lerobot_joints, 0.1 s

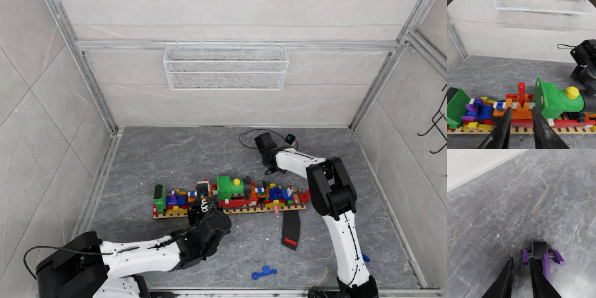R joints 23 137 99 -27 39 54, 531 -195 29, 55 -46 -70, -64 -77 0, 24. L joints -60 75 28 17 -60 -29, 279 113 176, 97 5 -26, 6 -100 5, 30. Camera -120 65 888, 64 -1 -77, 0 -100 1
{"right_j1.pos": 23.4, "right_j2.pos": 136.8, "right_j3.pos": 99.1, "right_j4.pos": -27.4, "right_j5.pos": 39.2, "right_j6.pos": 53.6, "right_grip.pos": 26, "left_j1.pos": -59.9, "left_j2.pos": 74.9, "left_j3.pos": 28.2, "left_j4.pos": 16.9, "left_j5.pos": -60.0, "left_j6.pos": -28.9, "left_grip.pos": 32}

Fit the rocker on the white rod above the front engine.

{"right_j1.pos": 22.8, "right_j2.pos": 136.7, "right_j3.pos": 99.0, "right_j4.pos": -28.3, "right_j5.pos": 38.5, "right_j6.pos": 53.1, "right_grip.pos": 25, "left_j1.pos": -59.9, "left_j2.pos": 74.9, "left_j3.pos": 28.2, "left_j4.pos": 16.9, "left_j5.pos": -60.0, "left_j6.pos": -28.9, "left_grip.pos": 33}
